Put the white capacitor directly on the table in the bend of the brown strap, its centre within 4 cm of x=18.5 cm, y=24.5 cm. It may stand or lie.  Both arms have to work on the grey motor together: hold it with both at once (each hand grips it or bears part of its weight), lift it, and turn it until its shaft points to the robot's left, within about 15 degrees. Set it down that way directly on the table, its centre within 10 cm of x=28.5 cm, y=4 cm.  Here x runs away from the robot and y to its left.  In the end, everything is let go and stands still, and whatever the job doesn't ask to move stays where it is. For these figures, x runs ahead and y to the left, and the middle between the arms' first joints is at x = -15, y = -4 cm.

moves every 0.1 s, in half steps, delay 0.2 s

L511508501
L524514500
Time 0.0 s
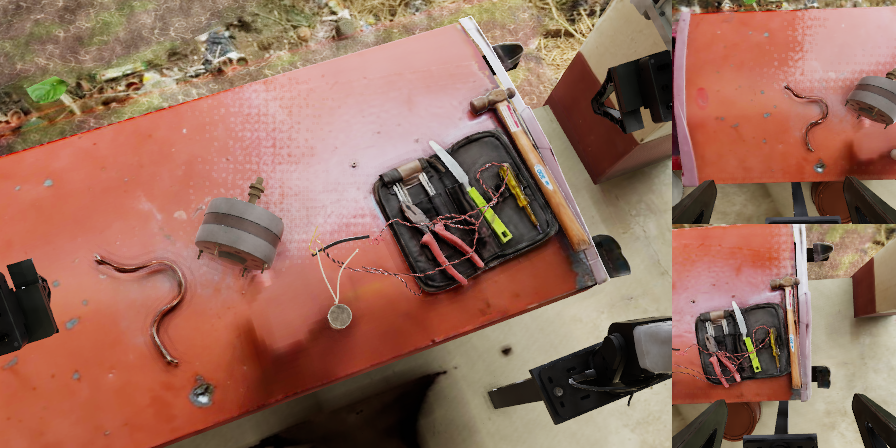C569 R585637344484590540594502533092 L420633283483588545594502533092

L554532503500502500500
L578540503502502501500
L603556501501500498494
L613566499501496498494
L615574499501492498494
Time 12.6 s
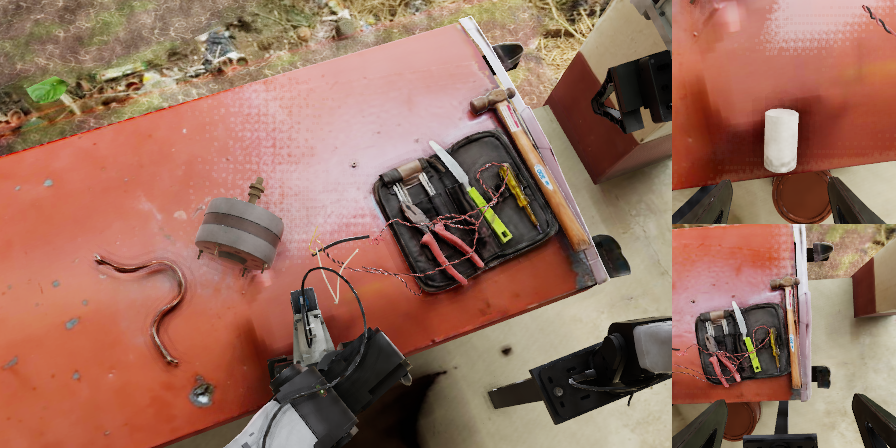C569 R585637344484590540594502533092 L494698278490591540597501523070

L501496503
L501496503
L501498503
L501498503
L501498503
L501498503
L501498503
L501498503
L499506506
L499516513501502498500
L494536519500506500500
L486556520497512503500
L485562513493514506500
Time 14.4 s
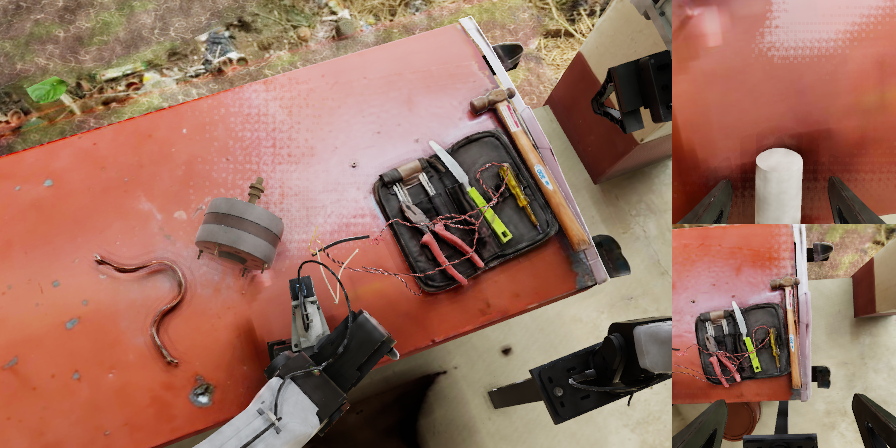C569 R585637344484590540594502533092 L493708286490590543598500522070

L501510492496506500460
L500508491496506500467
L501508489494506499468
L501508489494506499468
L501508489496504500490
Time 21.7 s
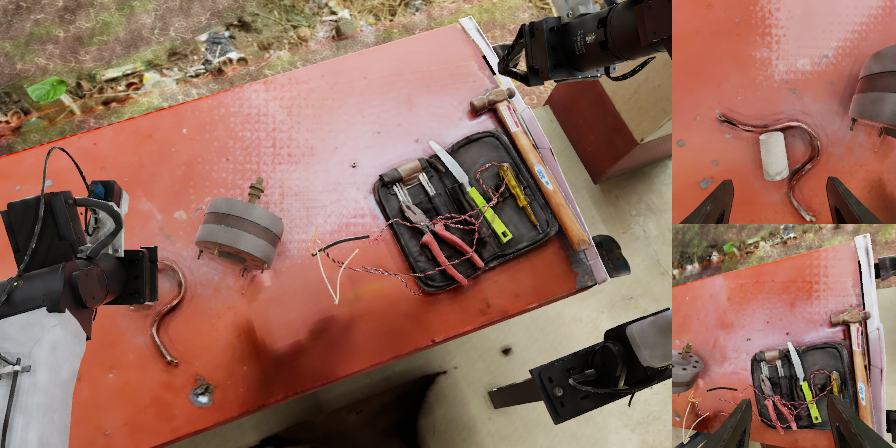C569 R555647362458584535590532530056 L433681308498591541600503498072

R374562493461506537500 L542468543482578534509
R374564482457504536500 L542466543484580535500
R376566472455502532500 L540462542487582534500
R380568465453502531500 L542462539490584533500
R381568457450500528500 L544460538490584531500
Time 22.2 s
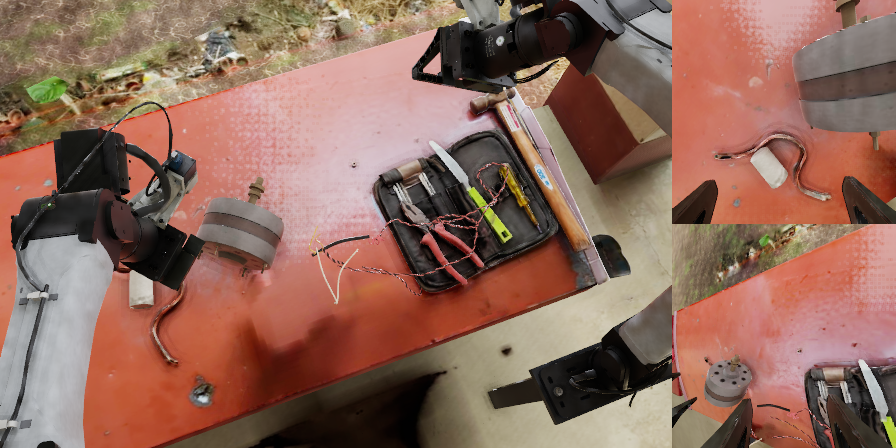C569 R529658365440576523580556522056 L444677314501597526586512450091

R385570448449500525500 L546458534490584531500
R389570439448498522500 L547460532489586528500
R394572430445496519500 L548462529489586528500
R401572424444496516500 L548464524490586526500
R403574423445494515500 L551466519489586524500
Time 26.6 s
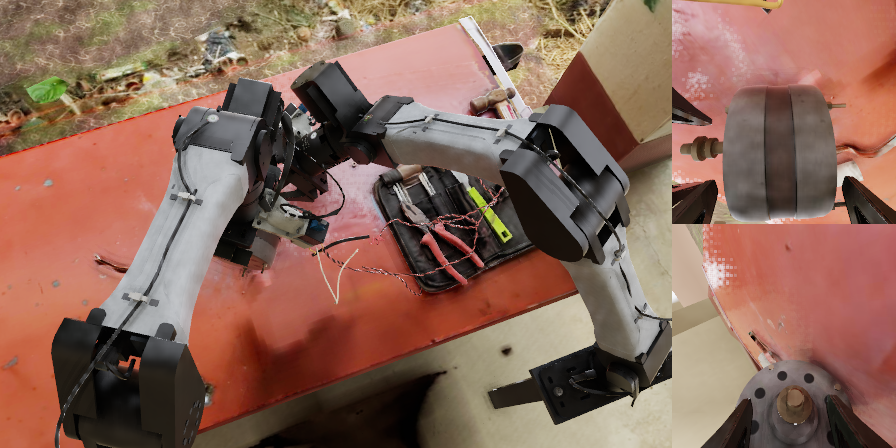C569 R469693341420556478559579486056 L468683321486599503473500404091

R498506510502504496460 L496508500
R500506509502504496466
R501502507503502497484 L497496501
R501500507503502497486 L497494501
R501500507502504496486 L497494501
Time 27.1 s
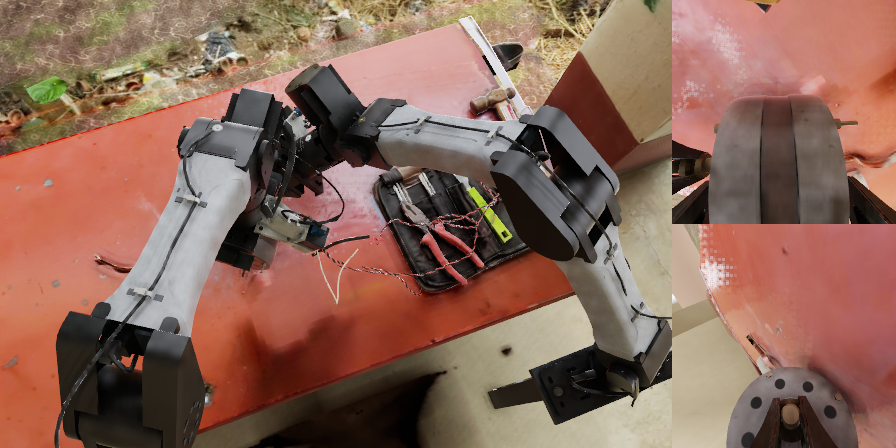C569 R468695341420556478560579486015 L468687321486599504473500404091

R501500507502504496486 L497494501
R501500507 L497494501
R501500507 L497494501
R501500507 L497494501
R501500507 L498492499
R501500507 L497492501
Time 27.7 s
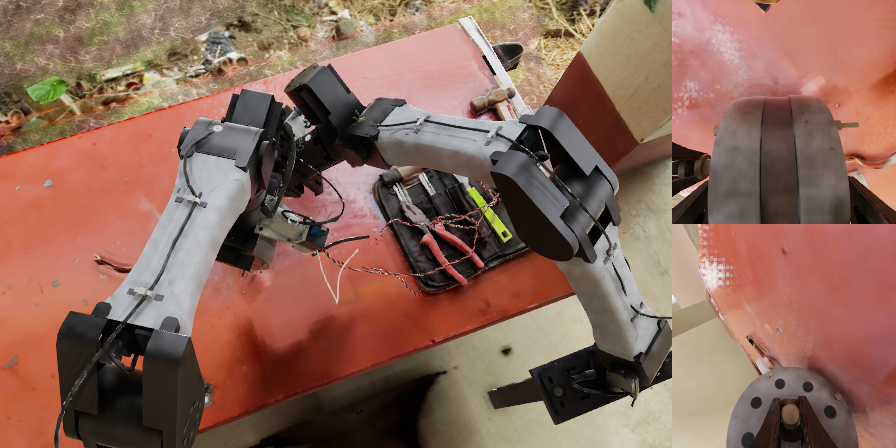C569 R468695341421557478560579485015 L468688321486599504473500404091

R501500507 L497492501
R502500505 L497494501
R502498505 L497494501
R503498503 L499494502
R502498505 L499494502
R502498505 L499494502
R502498505 L497494501
R502498505 L499494502
R503500503 L499494502
R501498503 L499494502
R501498503 L499494502
R503500503 L497494501503498499460
R503500503 L497494501503498499460
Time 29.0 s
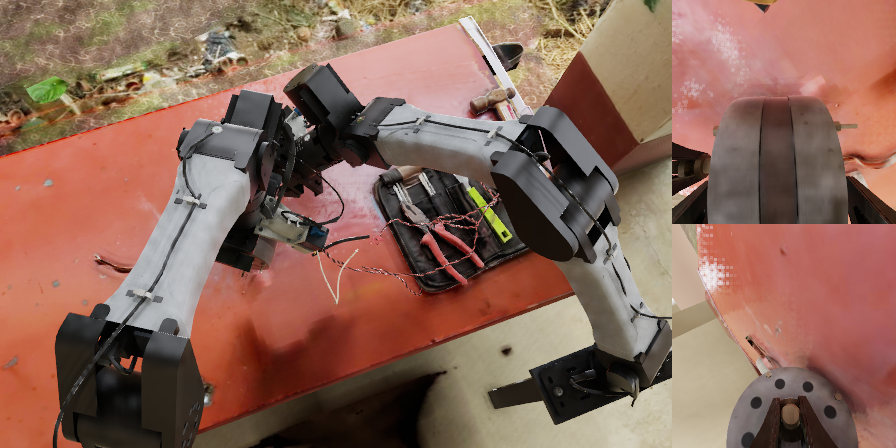C569 R468695341421557478561578485015 L468687321486599504473500404091

R503498503 L497496501500498500460
L498496499500498500460
L498494499500498500460
R491470505505498509490 L497490497
R480440504510496518490 L495484496502498501490
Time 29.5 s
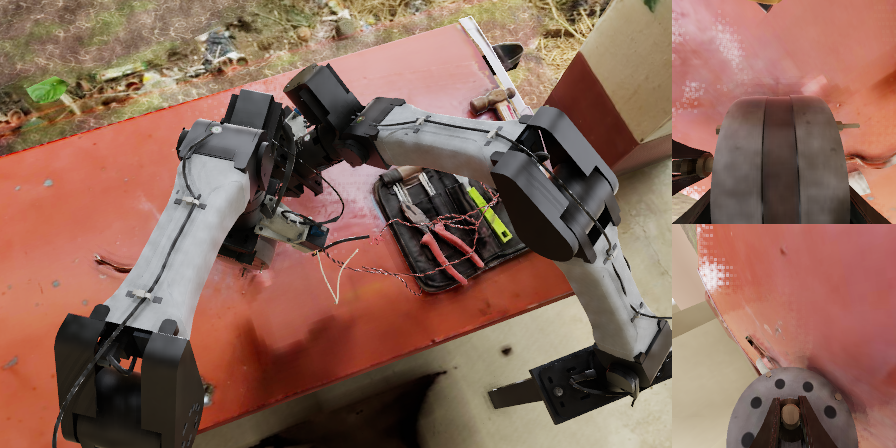C569 R468695341421557478561578485015 L468687321487599505473501404074

R473400505520494524490 L494468495509498500490
R467360509529492533490 L492452494515500500490
R468342507538494528490 L495440496526498496490
R472324509544494524490 L502426501535496492490
R477308507553490520490 L512414503546492486490
R480294506560488518490 L515402507554486483490
R481294502563484520490 L522398505557482480490
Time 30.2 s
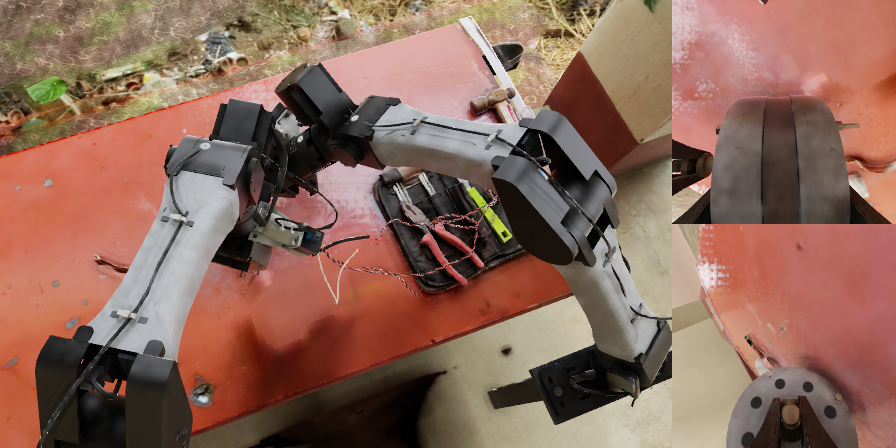C569 R466692340423561480563577493015 L467686319489599512476509403074

R482300496562480519490 L527398508558478478490
R487314490556474517490 L539406507555472477490
R491326485552470515490 L548410506552468473490
R492336479550466516490 L552410506551464470490
R488344473546462514490 L552412506551462470490
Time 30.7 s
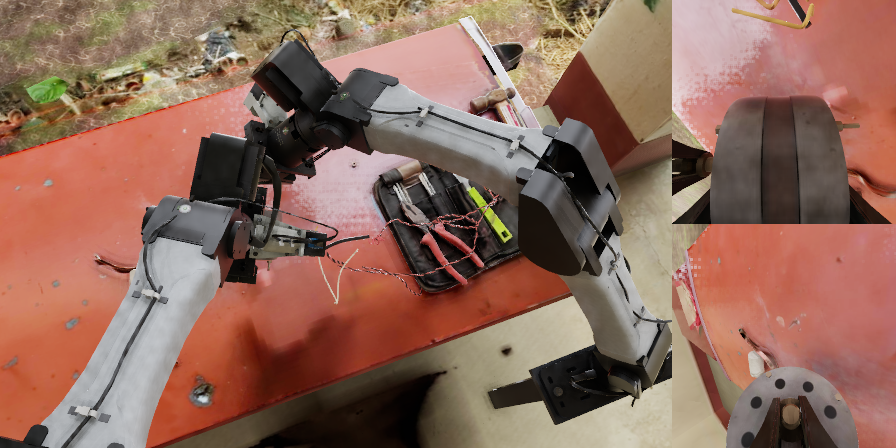C569 R467680339433574489571567521015 L470680318497593537491537407074

R486354467545458516490 L554412507552458469490
R483364464545454516490 L554416507552454469490
R483380459543452517490 L554426507550450468490
R485390456541452516490 L556428508551448466490
R487394457543452517490 L554430511553448465490
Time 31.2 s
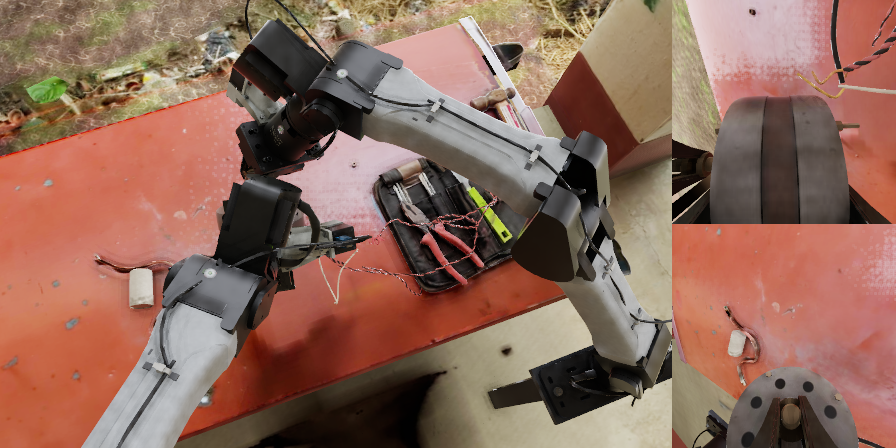C569 R471670335446584495570549552015 L479674316497581558517558420074

R486396458543452517490 L554428516555448466490
R486396463545454518490 L552424521557448467490
R489392471545454518490 L553418529558448465490
R493394481546458519490 L550418540560448466490
R498390490547460517490 L552412546562450465490
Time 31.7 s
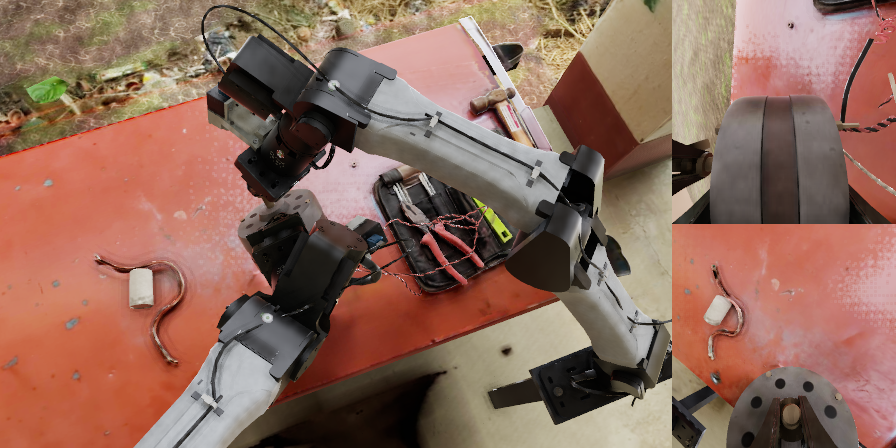C569 R474669329456590498555529578015 L488675314486569571544569442074

R495390496549462518490 L547408552564452465490
R499386502549466518490 L548402555565454464490
R499382511549468518490 L543396561567456464490
R501382516549470518490 L543392566567458464490
R503380521551472519490 L540390567569460463490
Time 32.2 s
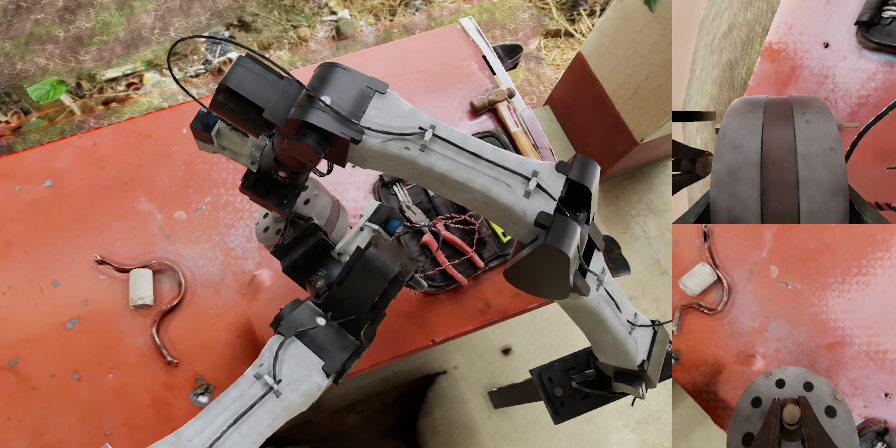C569 R476670329463593508536507593015 L493678318474555579561573470074

R503378523551474519490 L538388566569460463490
R501378522550476521490 L534388561569460463490
R498378523550476521490 L532388561569462463490
R496384524551478519490 L528392559570464462490
R495390526550480516490 L524396557569466459490
